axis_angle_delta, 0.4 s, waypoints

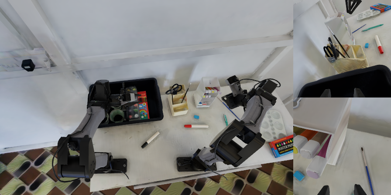R 303 -397 178, 59 18 -78, 35 -94 4, 31. L 287 57 214, 17 -96 -21, -92 -8 -39, 30. Camera -89 15 900, 49 0 -87, -2 -100 -2

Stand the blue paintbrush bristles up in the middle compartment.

right position: 1.8 -6.4 -7.6; rotation: -0.27 0.96 0.04 30.5; gripper: 3.2
left position: 0.0 0.0 0.0; rotation: -0.33 0.91 -0.23 0.1; gripper: 2.9
